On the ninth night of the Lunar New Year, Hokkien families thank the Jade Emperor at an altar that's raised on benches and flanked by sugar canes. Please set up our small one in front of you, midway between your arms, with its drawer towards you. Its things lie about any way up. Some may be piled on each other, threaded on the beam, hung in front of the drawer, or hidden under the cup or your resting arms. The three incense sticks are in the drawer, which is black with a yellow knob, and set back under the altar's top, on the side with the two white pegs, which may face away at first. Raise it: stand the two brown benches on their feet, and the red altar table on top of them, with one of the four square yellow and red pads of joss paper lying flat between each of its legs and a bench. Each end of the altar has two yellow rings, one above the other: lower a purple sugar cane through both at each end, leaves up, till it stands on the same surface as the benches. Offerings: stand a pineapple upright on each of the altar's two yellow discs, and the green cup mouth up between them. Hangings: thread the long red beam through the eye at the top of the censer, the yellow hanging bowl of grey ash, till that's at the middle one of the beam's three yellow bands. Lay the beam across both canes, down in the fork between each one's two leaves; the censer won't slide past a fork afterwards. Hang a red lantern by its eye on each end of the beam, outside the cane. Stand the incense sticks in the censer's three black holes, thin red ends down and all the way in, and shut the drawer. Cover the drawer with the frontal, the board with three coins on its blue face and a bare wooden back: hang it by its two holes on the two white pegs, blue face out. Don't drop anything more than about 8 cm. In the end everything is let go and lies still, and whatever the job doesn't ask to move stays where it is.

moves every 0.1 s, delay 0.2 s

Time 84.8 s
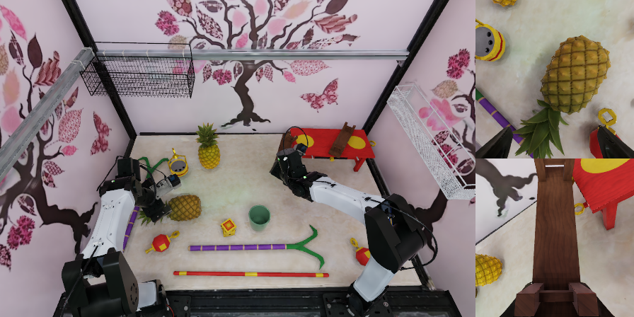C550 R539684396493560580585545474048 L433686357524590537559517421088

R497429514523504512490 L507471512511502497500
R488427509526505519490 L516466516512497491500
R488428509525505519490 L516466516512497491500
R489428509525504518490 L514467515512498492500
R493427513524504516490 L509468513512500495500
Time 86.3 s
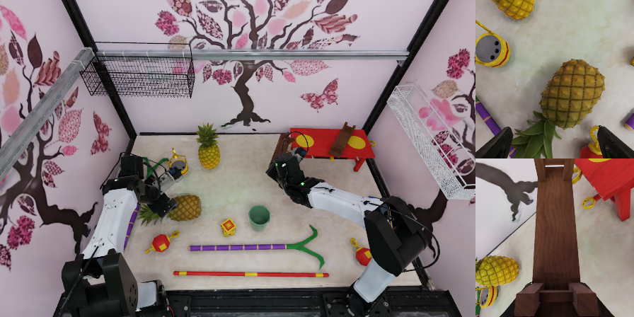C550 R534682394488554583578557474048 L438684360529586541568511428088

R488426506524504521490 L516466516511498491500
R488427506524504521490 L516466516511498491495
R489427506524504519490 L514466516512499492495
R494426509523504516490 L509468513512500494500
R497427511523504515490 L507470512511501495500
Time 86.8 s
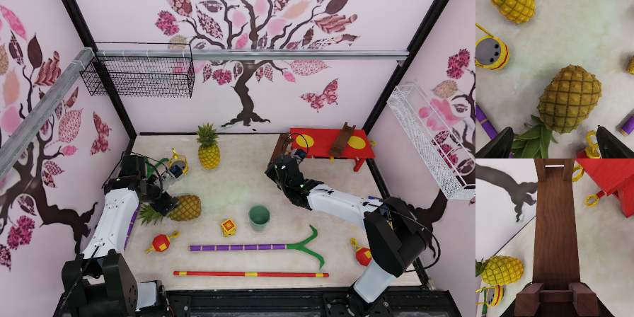C550 R532682393486551585575562475048 L440683361532585542571508430083

R498428510522504514490 L507470511511502496500
R490426504524504522490 L516466516511498490500
R490427504523504522490 L516466516511498490500
R490427505523503520490 L514467515511499491500
R494426509522503517490 L510469512510500494500
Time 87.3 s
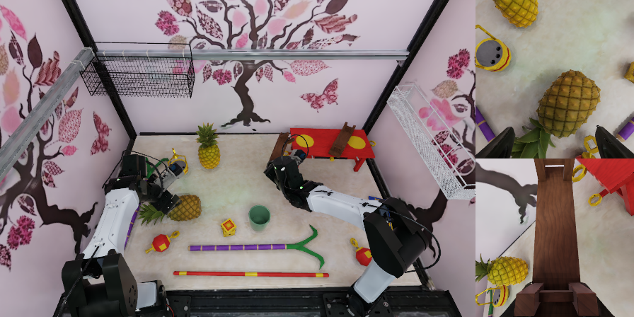C550 R531681392485549586571566475048 L442682362534583544574505432083

R496427510522503516490 L508470511510501496500
R497428509521503515490 L507470511511502496500
R497428509521503515490 L507471511511502497500
R489426503523504522490 L516466516510498490500
R489426503523503522490 L516467516510498490500
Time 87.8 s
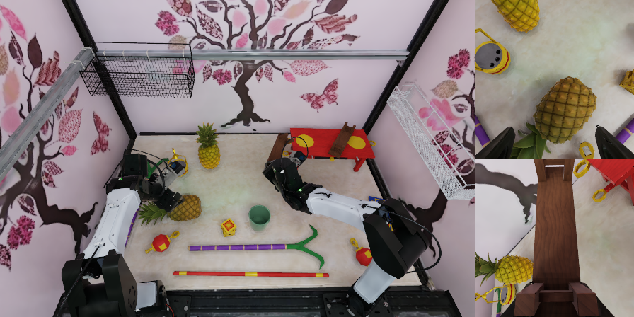C550 R530681392484547587569568476048 L442681362535583544575504434083

R491427504523503521490 L514467515510499491500
R495426507522503518490 L509469513511501494500
R498426508522504517490 L508470512511502496500
R498427508521503516490 L507471511511502496500
R498428508521503515490 L507471510510503497500
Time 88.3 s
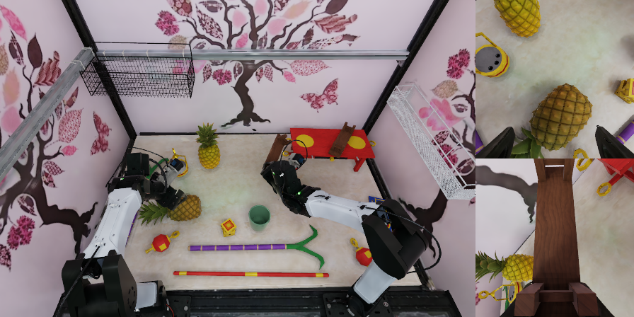C550 R528680391481545588565572477048 L445680364537581546578500437083

R491426502522503522490 L517467515509499490500
R491426502522503522490 L517468515509499490500
R492427502522503521490 L515468514509500491500
R495426505522503519490 L509470513510501493500
R498426507521504517490 L507471512510502495500
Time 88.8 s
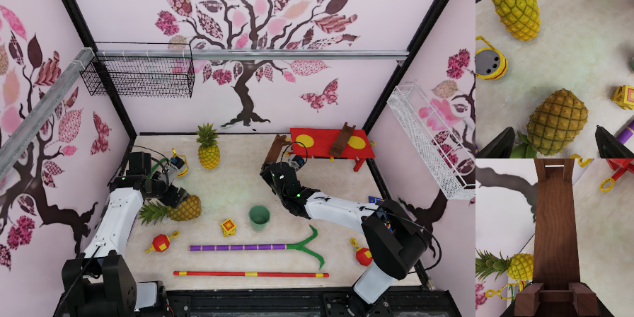C550 R526680390479542588561576478048 L447679365540579547580496440083

R498427506521504516490 L507472511510502496500
R498427506520503515490 L507472510510502496500
R498428506520503515490 L506472510510502497500
R498428506520503515490 L506472510510503497500
R498428506520503515490 L506472510510503497500
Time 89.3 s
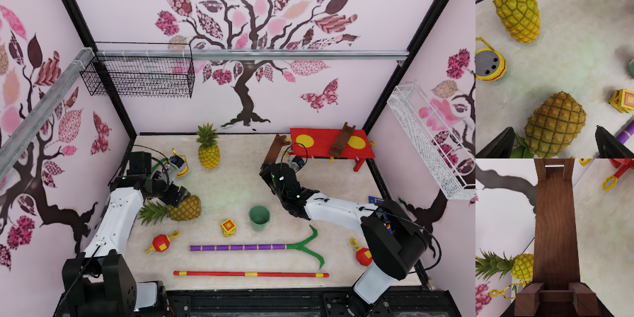C550 R526680390479541589560577478048 L447679365540578547580494440083

R498428506520503515490 L506472510510503497500
R498428506520503515490 L506472510510503497500
R498428506520503515490 L506472510510503497500
R490429501521502523490 L516468515509499490500
R482439494520501529490 L525467519507495483500
R476454488517499532490 L531471520503492478500
R476468484513497532490 L533474519499490475495
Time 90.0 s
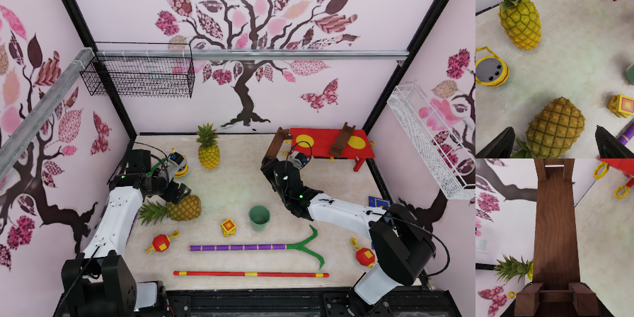C550 R525669390478530593552584485048 L449675367543575550580493441083

R477470483511497534490 L533475521497489474495
R478468484511496535490 L533475521496489473495
R478469483510495536490 L533473521495490473500
R479473482509494535490 L532472521494490472500
R479478482507494534490 L532471521494491473500
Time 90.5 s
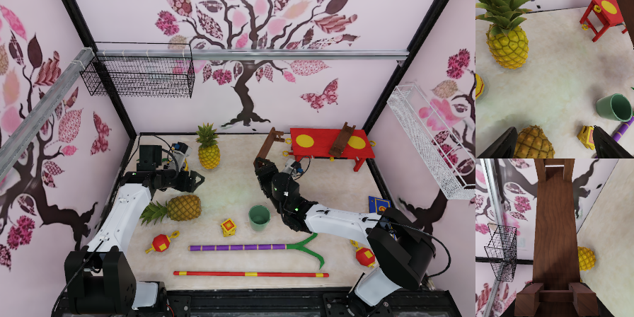C550 R514662382466511594519598495048 L463670374558563552581464453077

R481481483506493531490 L532471520493492473500
R484480484506493529490 L533471519493493473500
R488480487506494525490 L534470520493494473500
R490480488505494521490 L535469520492494472500
R493481491505495517490 L536467520492496472500
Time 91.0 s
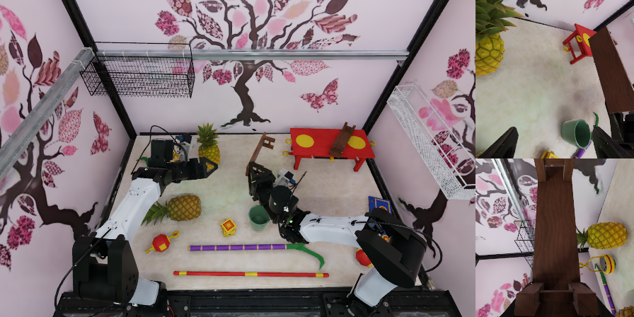C550 R508660376460499592491600497048 L474665379569552551571438467077

R495481494505496513490 L536466519492496472500
R497484496505497510490 L534466517492498474500
R497487497505497507490 L530467515493498476500
R497489497505497506490 L524470513495499480500
R497490497504497505490 L519472510496499483500
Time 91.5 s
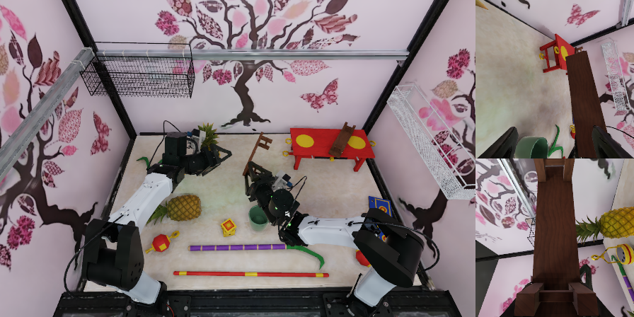C550 R506656374458492590478598498048 L488660385579537548550415483077

R497491497504498505490 L517475508497500486500
R497492498504498504490 L515477507498500488500
R497492497504498504490 L512480506500500490500
R498492498504498504490 L510482505500500492500
R498492498504498504490 L509483505500500492500
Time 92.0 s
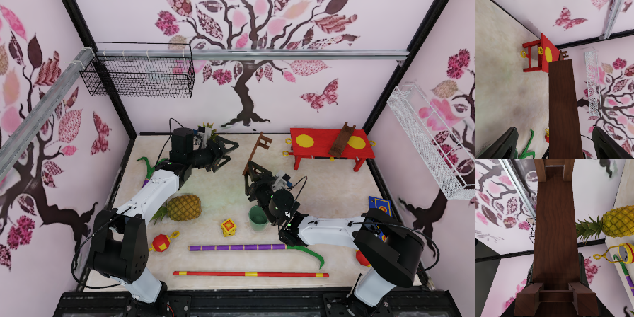C550 R506656374458491590477597499048 L495656388584527546534406494077

R498492498504498504490 L510483505500500493500
R498492498504498504490 L506486504500499494500
R498492498504498504490 L501488503500498496500
R498493498504498504490 L499489503502498497500
R498495498503498503490 L499489503503498498500
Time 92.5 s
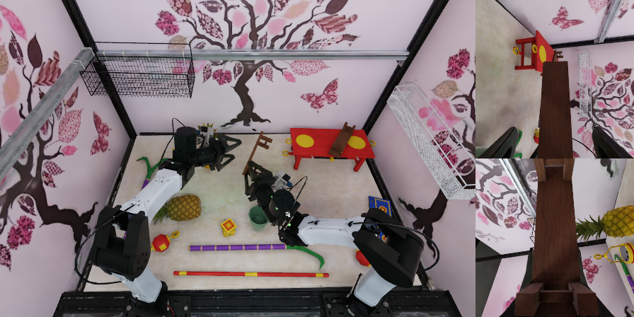C550 R506655373458490590476597499048 L497654389586524546527404500077

R499497499 L500490502504499499500
R498497499 L499490502504499499500
R498498499 L499490502504499499500
R498499499 L499490502504499499500
R498499499 L500490502504499499500
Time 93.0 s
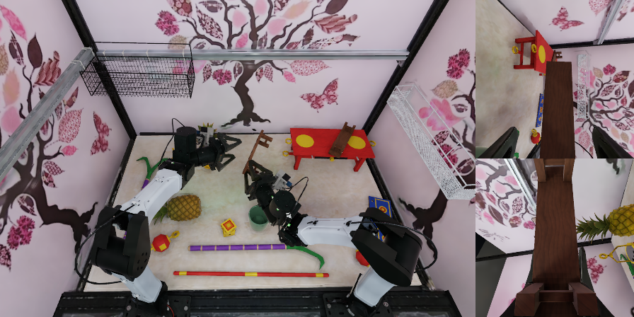C550 R506654373458487590473596502048 L497654389586524546526403502077

R498499499 L500490502505499499500
R498500499 L500490502505499499500
R498500499 L499490502505499500500
L499491502504499500500
L499491502504499500500
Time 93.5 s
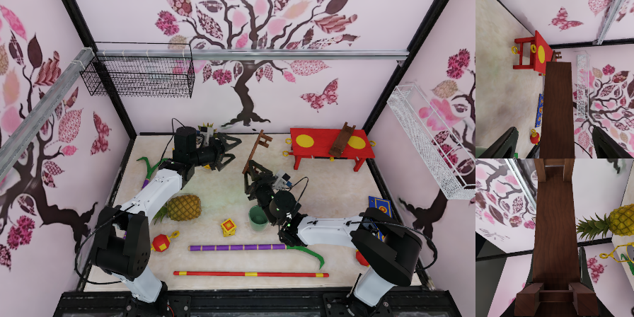C550 R506654373458487590473596502048 L498654389586523546525403501077

L499491502504499500500
L499491502504499500500
L499491502504499500500
L500491502504499500500
L499491502504499500500
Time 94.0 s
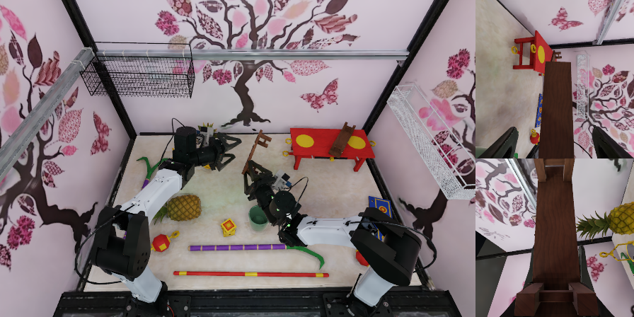C550 R506654373457486589473596502048 L498654389586523546525403501077

L499492501504499500500
L499493501504499500500
L500493501504499500500
L499493501503500500500
L499494500503500500500
L500494500
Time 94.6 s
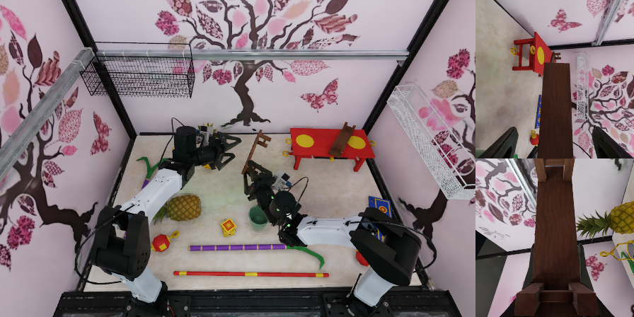C550 R505654373457486589473596502048 L497653389585523547525403501077

L500494500
L500494500
L500494500
L500494500
L500494500
L500494500
L501494500
L504496501
L507498502502502500500
L513502505501503500500
L519506507501504500500
L522510509500503500500
L521510510
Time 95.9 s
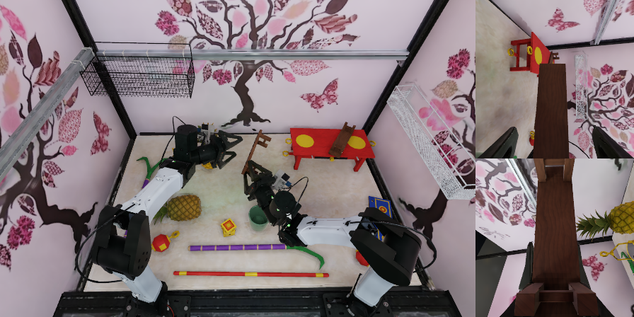C550 R505654373457486589473596502048 L499652390586522546525403499077

L520507511
L519504513
L519504513
L517505513
L512506511
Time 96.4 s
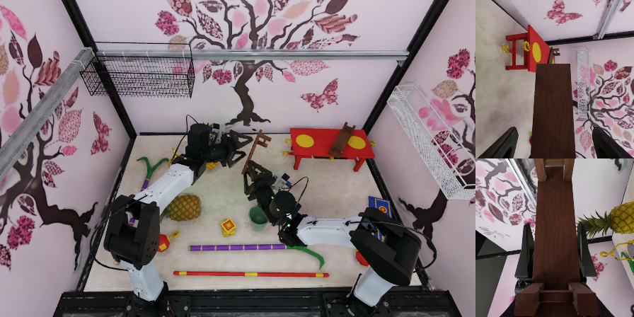C550 R505654373457486589473596502048 L509655393588522542525403497077

L510506509
L509505508
L509504508
L510504508
L507504507
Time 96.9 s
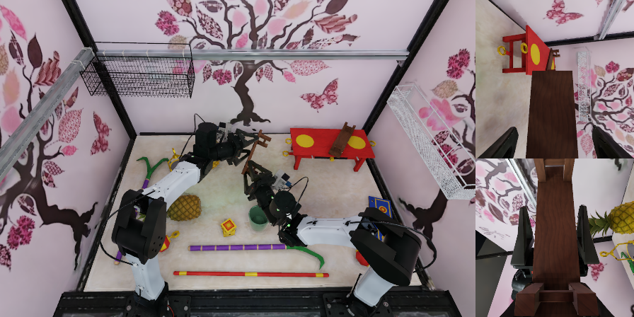C550 R505654373457486589473596502048 L513656395588522543525403498077

L507505507
L507506507
L506505506
L505505504
L503504503
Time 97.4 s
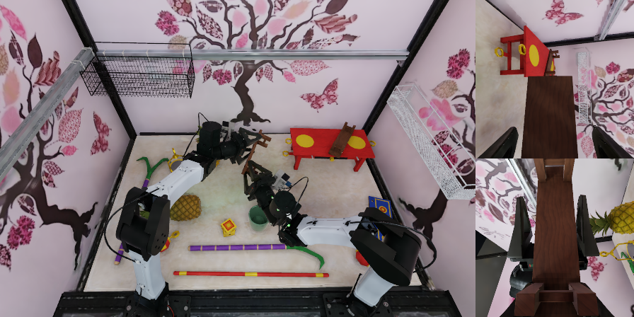C550 R505654373457486589473596502048 L516656397588522543525403497077

L502504503
L502504503
L502504503
L502504503
L502504503
L502503502
L501502502
hold
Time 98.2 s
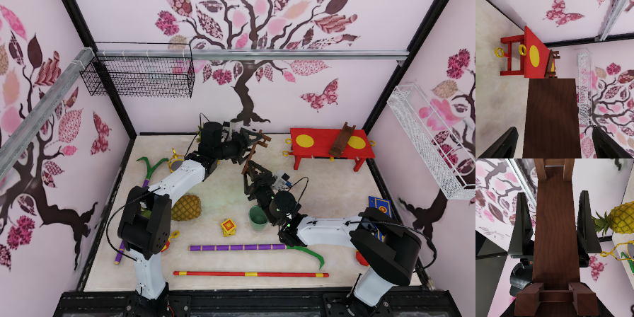C550 R505654373457486589473596502048 L516657398587522543525403498077

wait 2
L500500500500500500493
L500500500500500500493
L500500500500500500486
L500500500500500500486
L500500500500500500486
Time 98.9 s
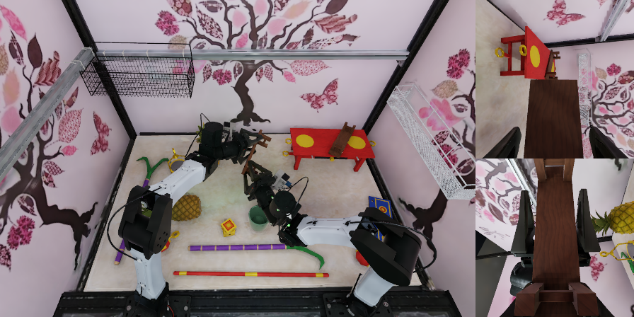C550 R505654373457486589473596502048 L516657398587522544525403498065

L500500500500500500486
L500500500500500500486
L500500500500500500486
L500500500500500500486
L500500500500500500493
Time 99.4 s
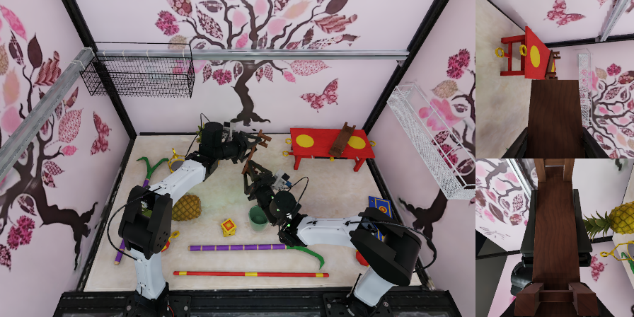C550 R506654373457486589473596502048 L516657398587522544525403498048

L500500500500500500493
L500500500500500500493
hold
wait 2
R500500500500500500528
R500500500500500500528
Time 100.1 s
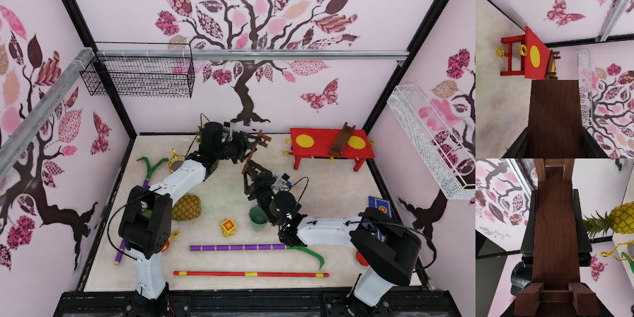C550 R506654373457486589473596502048 L516657398587522544525403498048

R500500500500500500524
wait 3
R502501496
R504502492
R510503481
R514500471
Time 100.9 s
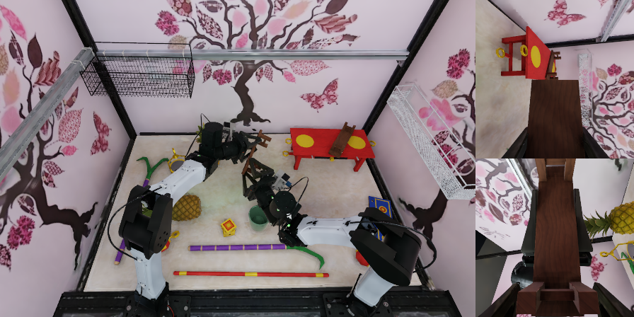C550 R506655373457487589473596501074 L516658398587522544525403499048

R518494463
R520492461502500503500
R526493471501504499500
R531494481500508495500
R536495497500513489500 L500500500
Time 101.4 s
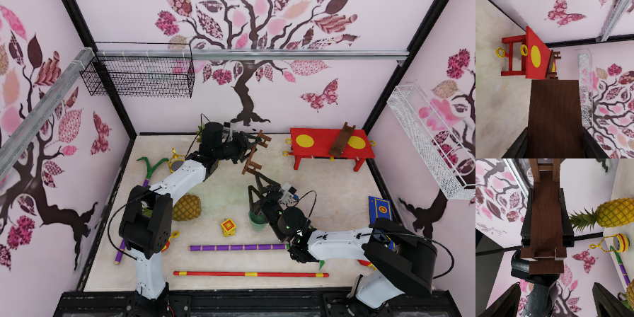C550 R512658359455489589475597500074 L516658398587522544525403499048

R538502507498515483500 L502501500499499501490
R536510515495516478500 L504504501498498503490
R536514520494517475500 L507507501497498505490
R534515522493516473500 L509512501496497507490
R530510522493515473500 L509519501495496510490
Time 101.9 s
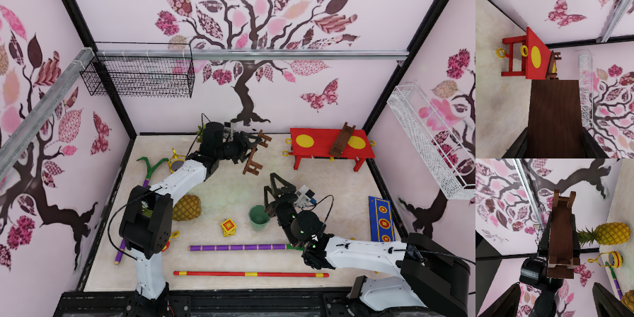C550 R525656361469495595490599502074 L517657398586523545526404499048

R529505522493513473500 L510528501494495513490
R529504521492512473500 L511532502493494516490
R529505521491511473500 L511534502493493518490
R529506520490510473500 L510535501493493520490
R530506519489509473500 L508536500494493521490
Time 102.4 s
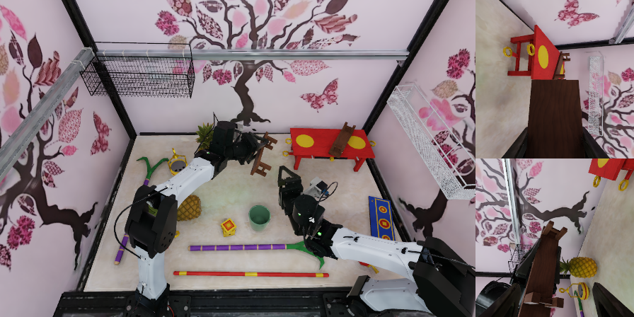C550 R536659370486510599520598493074 L524661398581535547537407505048

R530507519488508472500 L506537499495494522490
R530508519487507472500 L504538498495494522490
R530510518486507472500 L504537497496494523490
R530512517484505472500 L503536497497494523490
R531512517483505473500 L502535496498495524490
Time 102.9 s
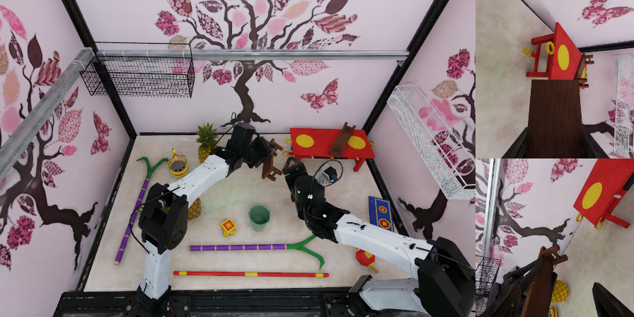C550 R547659379502523597546586479074 L530669397568553550556418511048

R532510517482504474500 L501535496498496524490
R531510516481503475500 L499534496499496524490
R532511515479501476500 L498534495499496524490
R533512514478500477500 L497533494500496525490
R535513514476500477500 L497532494500497525490
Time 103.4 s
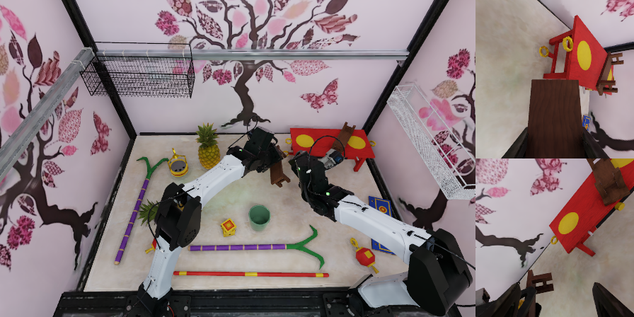C550 R558661387517536592565566462074 L535676396554565553571431512048

R535514513475499478500 L497532494501498525490
R536514514474498479500 L496531494502498525490
R538515513473497481500 L495531493502498525490
R539516513473496483500 L494529493502498525490
R539517512474496485500 L493527493503499524490
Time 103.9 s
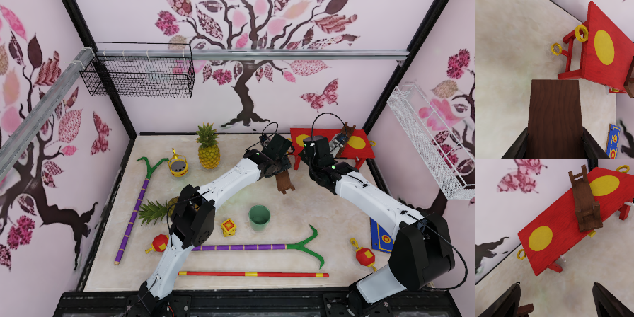C550 R572664396531553579577536447074 L539683394538573557585448511048

R529515506479496489500 L490522495502499520490
R527516507480495491500 L490522495503499520490
R528517509481495492500 L493521496504499521490
R523512509486496494500 L493518497503499518490
R518514510492498496500 L495521494503500520490
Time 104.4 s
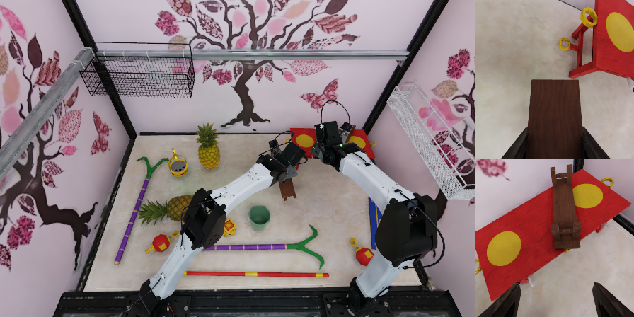C550 R587670404538567564582507443074 L541689392523575562594465508048

R511513512497498498500 L494522492503501523490
R507510512 L494523493505502525490
R505506510500499500500 L495525491505503526490
R505501505 L493526491504503525490
R503498503 L493523494504503523490
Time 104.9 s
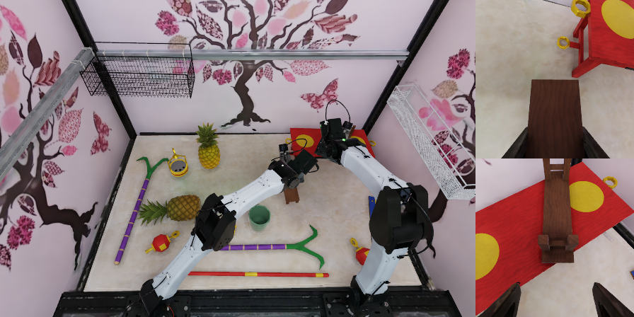C550 R592676407539570559583500445074 L545692390513574566598479503048

R502498503 L490523498503501518490
R502498502 L488522500502500514490
R502498502 L487521502502499511490
R502498502 L489523502501499509490
R502498502 L489520501500499508490
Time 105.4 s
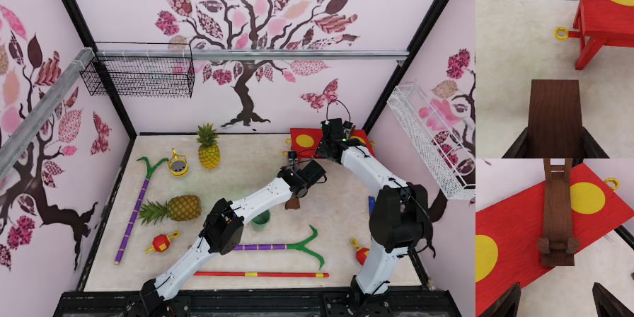C550 R593677407539570560584500445074 L547698389506571570600494498048

R502498502 L491517501501499506490
R502498502 L491518501501499506490
R502498502 L488515501500498506490
R501498502 L487505502499498504490
R501498501 L487502502499498504490
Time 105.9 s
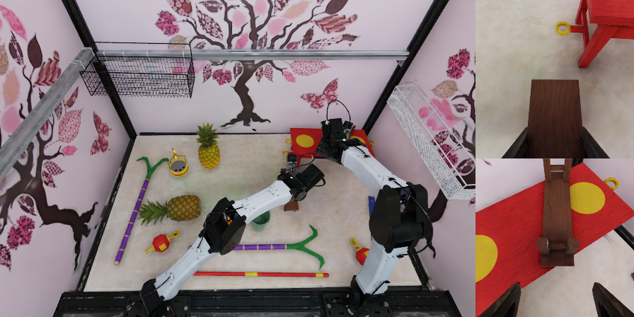C550 R593677408539570560584500445074 L547702389505571570600495498048

L488503500499498504490
L488503500499499504490
L488503500499499504490
L488503499499499504490
L489500500499498504490
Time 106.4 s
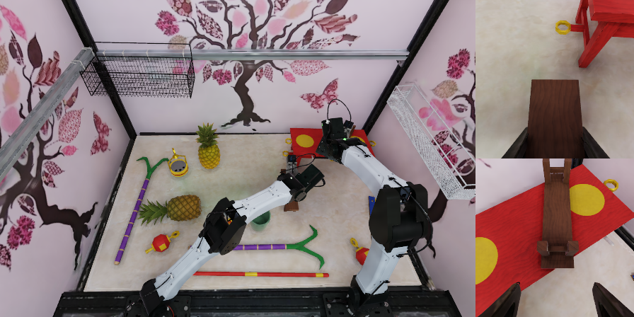C550 R593676408539570560584500445074 L547703389505571570600495498048

L489498500499498504490
L489498500499499504490
L489499500499499504490
L489500500499499504490
L488500500499499504490
